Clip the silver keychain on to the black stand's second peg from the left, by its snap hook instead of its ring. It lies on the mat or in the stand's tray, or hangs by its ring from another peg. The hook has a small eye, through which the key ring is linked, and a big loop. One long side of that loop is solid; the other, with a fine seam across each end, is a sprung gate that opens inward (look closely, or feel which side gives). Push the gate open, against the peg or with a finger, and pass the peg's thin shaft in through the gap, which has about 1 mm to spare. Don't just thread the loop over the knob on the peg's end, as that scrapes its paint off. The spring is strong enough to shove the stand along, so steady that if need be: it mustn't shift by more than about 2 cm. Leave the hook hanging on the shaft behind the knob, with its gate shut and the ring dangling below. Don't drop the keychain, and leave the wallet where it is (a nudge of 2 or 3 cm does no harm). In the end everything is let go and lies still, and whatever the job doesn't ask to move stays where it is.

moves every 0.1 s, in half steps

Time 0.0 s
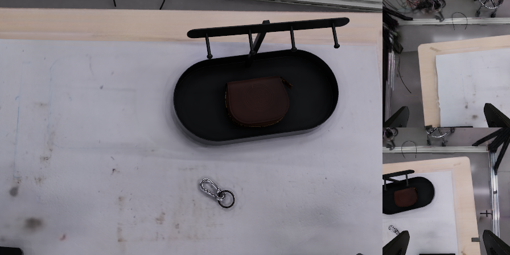C573 R592638316504587548600499493093 L416638328504587548600499493092

R485514493498496500460
R471526486498492500460
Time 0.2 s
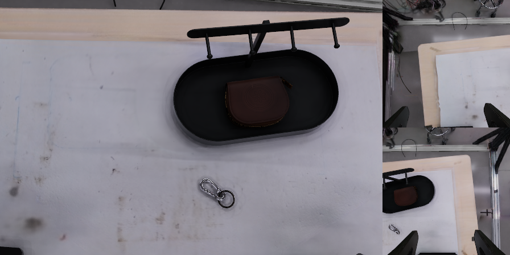C573 R591640315503589546600500494062 L416638328504587548600499493092

R450542475496486498469
R434548466498480498486
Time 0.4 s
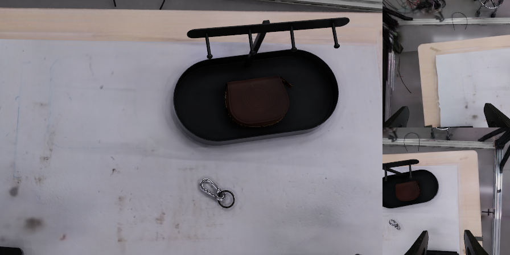C573 R588643314501589545600500498046 L416638328504587548600499493092

R419562457496474498494
R411576452494470498500
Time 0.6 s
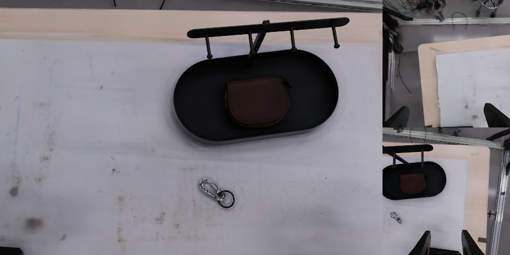C573 R578651309496591542599500510040 L416638328504587548600499493092

R404584450490466499500
R402586448488464497500
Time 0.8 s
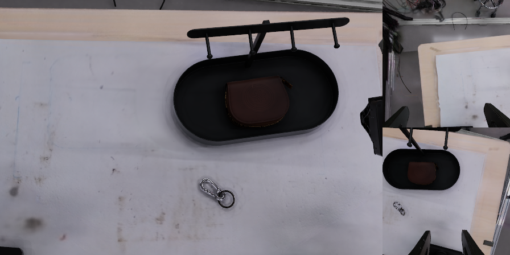C573 R569659305491592537597500523040 L416638328504587548600499493092

R404588450488462497500
R405590452488460499500
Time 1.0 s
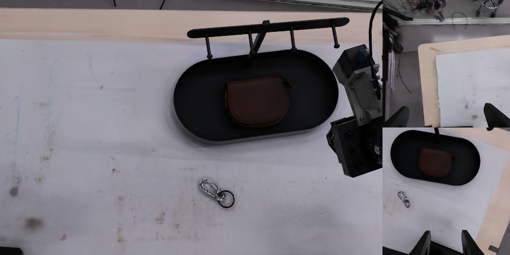C573 R562665301488594533594501533040 L416638328504587548600499493092

R407592452486458499500
R406592450484456499500
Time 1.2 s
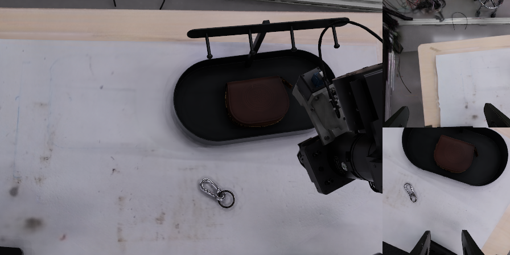C573 R554674297484595527589502546040 L416638328504587548600499493092

R409592452482456499500
R411594452480454499500
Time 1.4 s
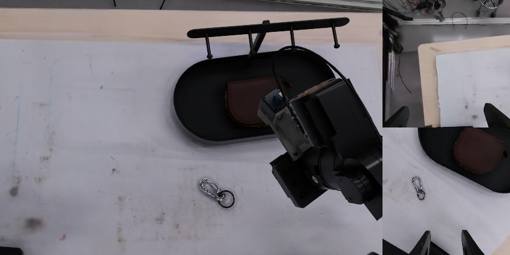C573 R544684293482597519579503561040 L416638328504587548600499493092

R421588455480456499500
R429580457482458501500
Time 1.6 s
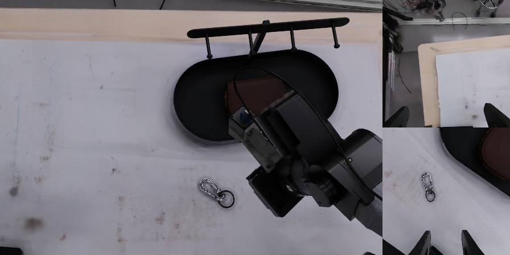C573 R539690290481597513573505568040 L416638328504587548600499493092

R444566466484460501500
R454558471484462501500
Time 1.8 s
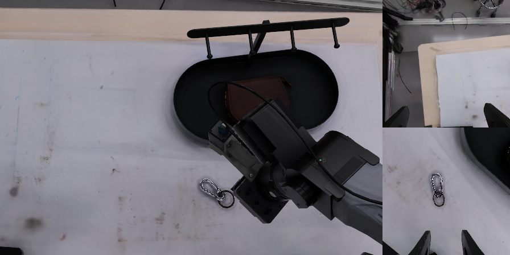C573 R534698287481598505564508576040 L416638328504587548600499493092

R468546478486468503500
R479536483490472503500
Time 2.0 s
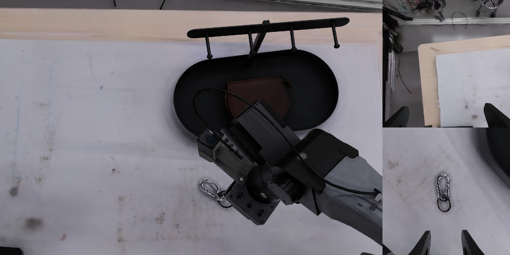C573 R532702286482598500559511580040 L416638328504587548600499493092

R485520487494480504500
R487508491496488504500
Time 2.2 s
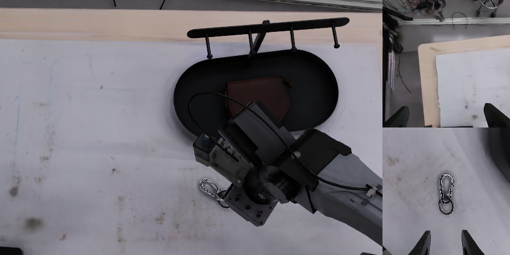C573 R532703286482598499556512582040 L416638328504587548600499493092

R489502493498492504500
R492500495498494504500
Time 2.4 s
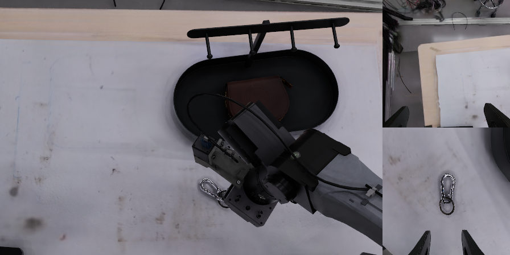C573 R532704285481598498555512583040 L416638328504587548600499493092

R492500495498496504500
R492500495498496504500
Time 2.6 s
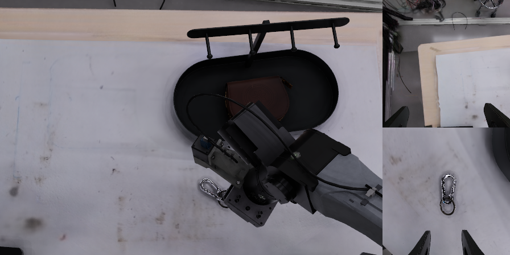C573 R531704285481598498554512583040 L416638328504587548600499493092

R494500496
R496500496
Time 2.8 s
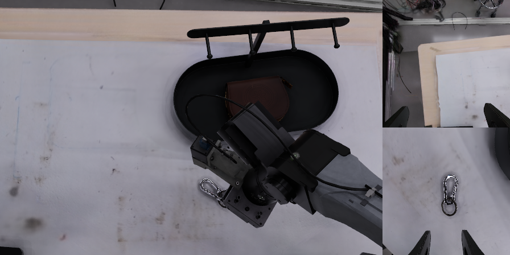C573 R531703285480598497553513584040 L416638328504587548600499493092

hold
hold
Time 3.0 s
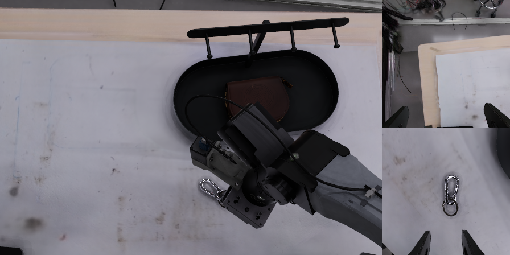C573 R531704285480598497553513584040 L416638328504587548600499493092

hold
hold
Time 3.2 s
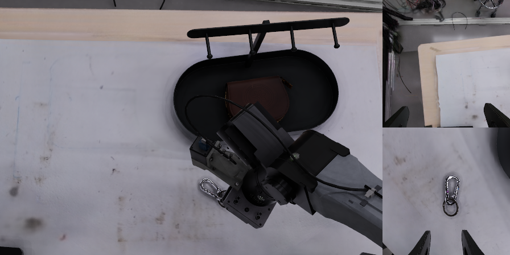C573 R531704285480598497553514584040 L416638328504587548600499493092

R484504507500502500510
R471508510500502500510
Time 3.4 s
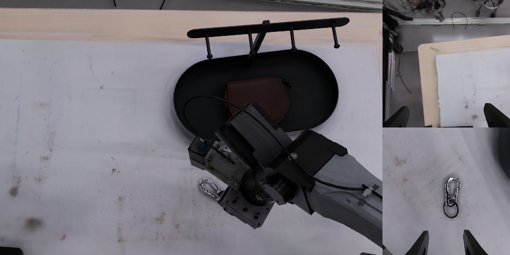C573 R529705285480598497552514584047 L416638328504587548600499493092

R465522518500506500505
R466524526502508502500
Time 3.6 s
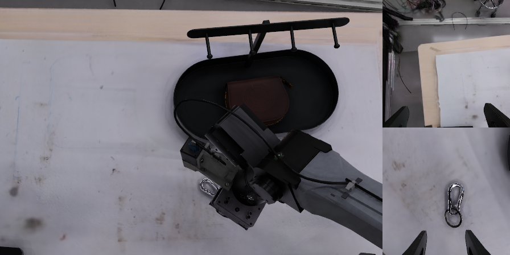C573 R527708285480598496552514584049 L416638328504587548600499493092

R476514524502508502500
R485514519500506500500
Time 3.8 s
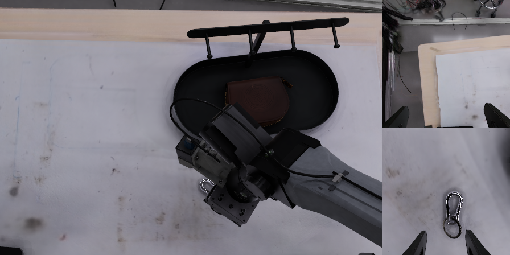C573 R526710286480598496553514584049 L416638328504587548600499493092

R487514521502506502500
R489510519
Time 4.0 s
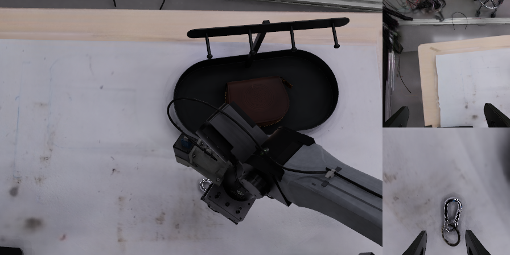C573 R524712288480598496553514584049 L416638328504587548600499493092

R495510512
R499512510
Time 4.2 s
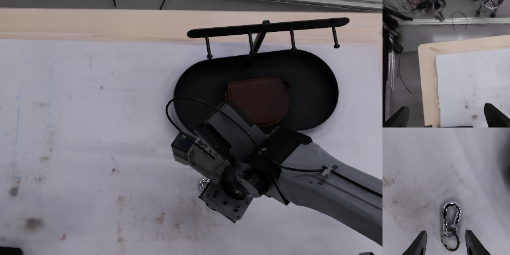C573 R524712288479598497553514584049 L416638328504587548600499493092

R502512506
R506514502
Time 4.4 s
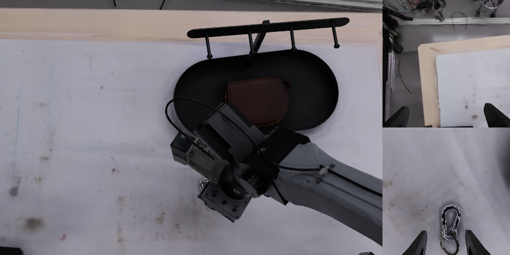C573 R524713288479598497553514584049 L416638328504587548600499493092

R504516502
R504514504
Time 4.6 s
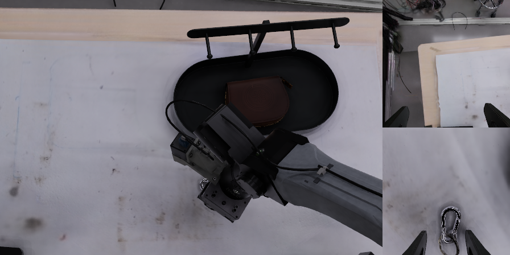C573 R523714289479598497553514584049 L416638328504587548600499493092

R506514502
R504512504
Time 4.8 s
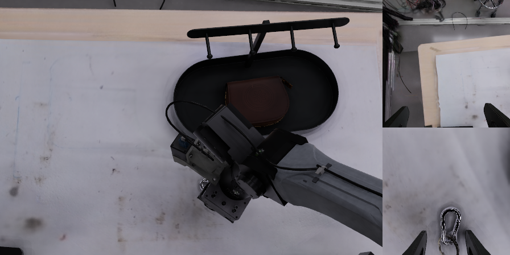C573 R524715288479598497553514584049 L416638328504587548600499493092

R504512504
R504512502
R504512502
R506512502
R506512502
R506512502
R506512502
R506512502
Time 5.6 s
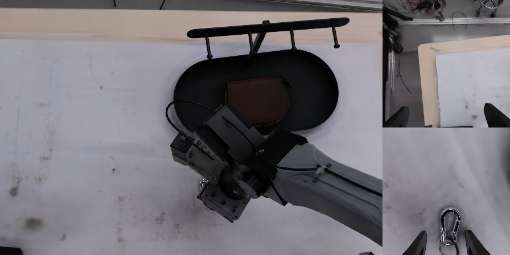C573 R523715289478598498553514584049 L416638328504587548600499493092

R506512502498504496460
R506512502498504496460
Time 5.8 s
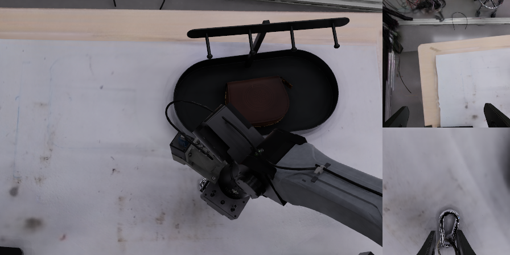C573 R523715289478598498553513584023 L416638328504587548600499493092

R508510499498504496473
R508510497498504496483
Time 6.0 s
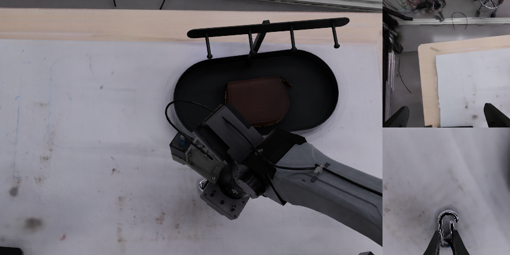C573 R523715289478598498553514584018 L416638328504587548600499493092

R508508497498502496483
R508508497498504496483
R508508497
R508508497
R508510497
R508508497
R508508497
R508508497
R508510497
R508508497
R508490497498504498490
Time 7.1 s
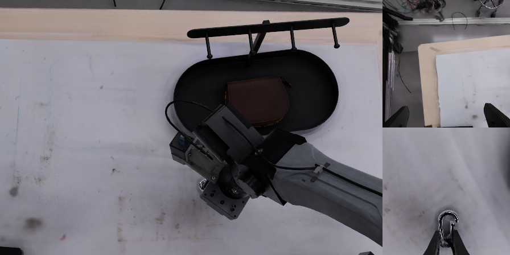C573 R523715289478598498553514584018 L416638328504587548600499493092

R508472497500506500490
R504454504507522512490
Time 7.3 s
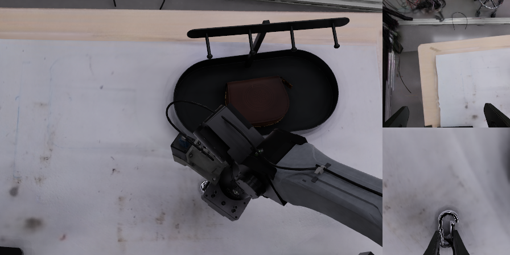C573 R524715288479598497553514583018 L416638328504587548600499493092

R499440512516536525490
R495430522525552538490
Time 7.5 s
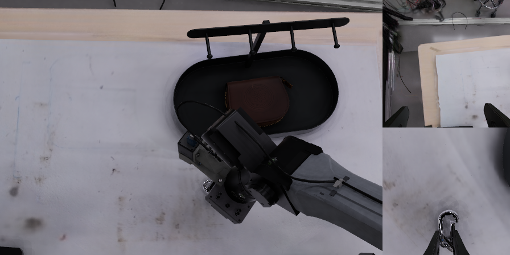C573 R524711288472596504559514579018 L416638328504587548600499493092

R496430526525562546490
R502434530523570549490
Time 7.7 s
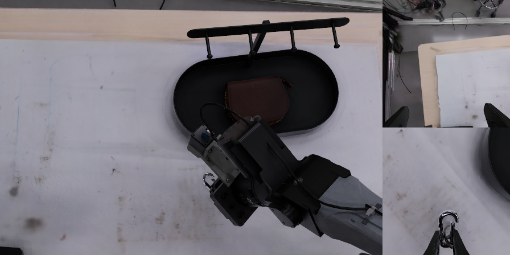C573 R523707289463592513565516574018 L416638328504587548600499493092

R506438536523574549490
R509440542521576547490
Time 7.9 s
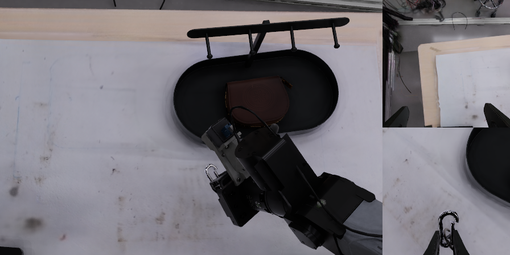C573 R522701292451582530576523561018 L416638328504587548600499493092

R511440545521578547490
R513440547523578549490
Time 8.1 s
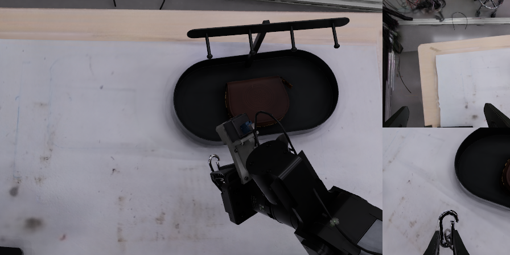C573 R522697295447573543582530549018 L416638328504587548600499493092

R517440551523580551490
R522440557523580551490
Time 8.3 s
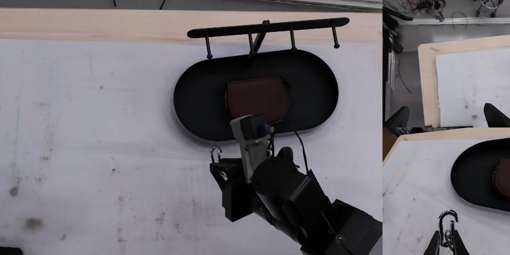C573 R521693298446562557584539538018 L416638328504587548600499493092

R524440561523582551490
R528438566525584550490
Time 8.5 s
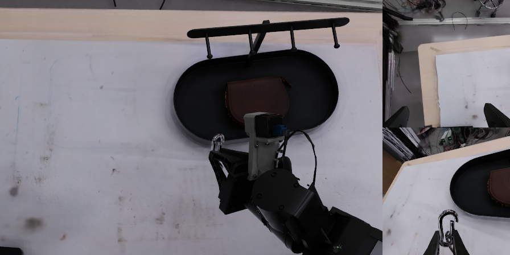C573 R521689302449550570583548527018 L416638328504587548600499493092

R535438568525584550490
R541442569525584550490
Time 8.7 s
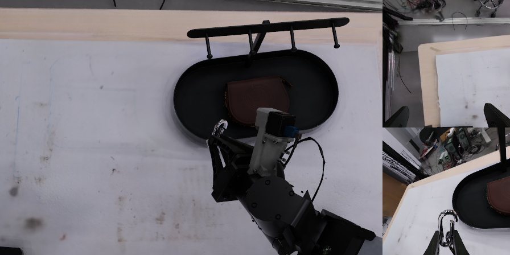C573 R521684306456538581579559516018 L416638328504587548600499493092

R543440569525584550490
R543442567523582549490
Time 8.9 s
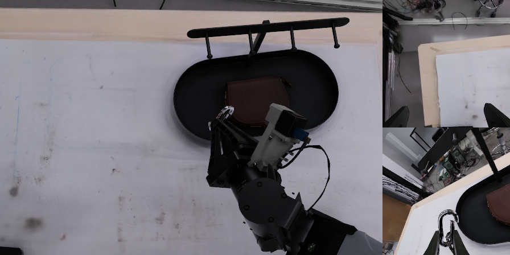C573 R521682310464530588575566508018 L416638328504587548600499493092

R540438565525580548490
R530426564527572548490
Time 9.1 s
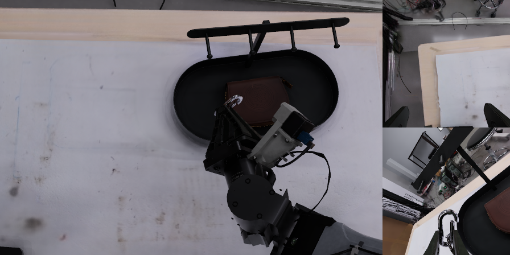C573 R524679316481520596566575497018 L416638328504587548600499493092

R526424560525566544490
R525434550521556539490
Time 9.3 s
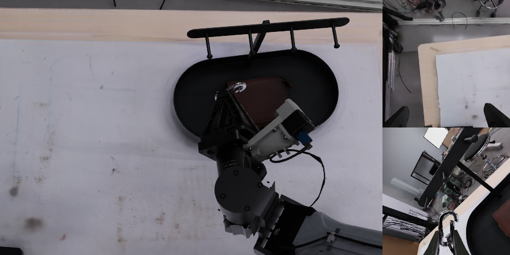C573 R524676319490514598559580494018 L416638328504587548600499493092

R523438545520550535490
R521448539516540527490
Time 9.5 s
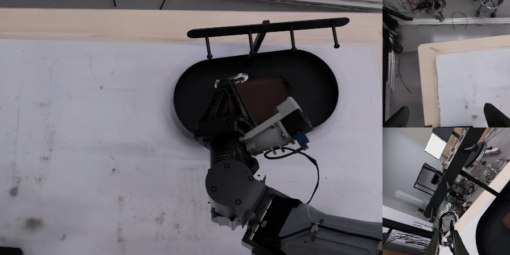C573 R524673322499509600552585492018 L416638328504587548600499493092

R521454537511530519490
R518460525509520513490
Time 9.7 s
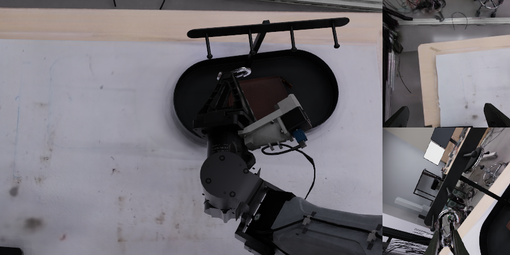C573 R525672325506508600549587491018 L416638328504587548600499493092

R513464517507516512490
R509470513507512510490
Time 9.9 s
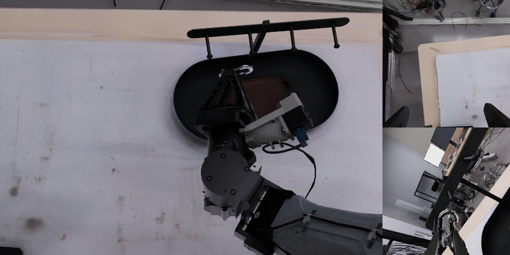C573 R525671325507507600547588491018 L416638328504587548600499493092

R509470513507512510490
R509472511505510508490
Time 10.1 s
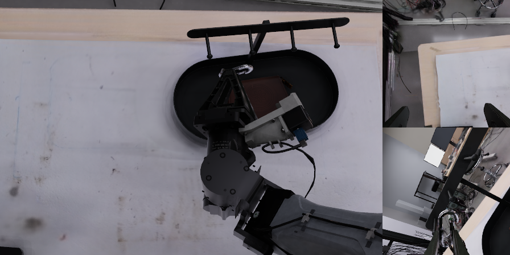C573 R525671326508507599547588491018 L416638328504587548600499493092

R509472511505510508490
R507476508504508506490
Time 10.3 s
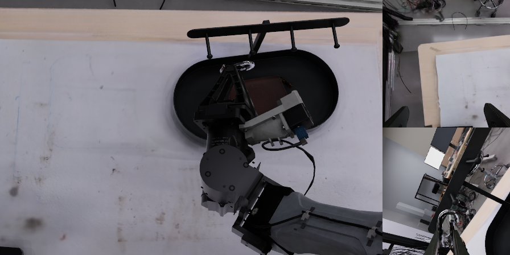C573 R526669327510506599545589490018 L416638328504587548600499493092

R506482504502506504490
R504490502
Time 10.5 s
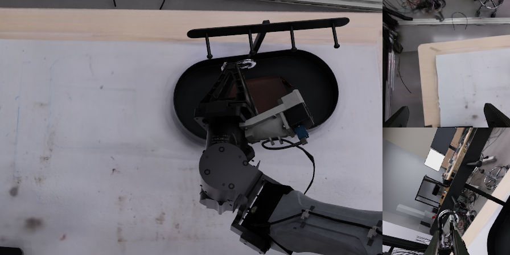C573 R526668327511505599545589490018 L416638328504587548600499493092

R504492500
R502492500
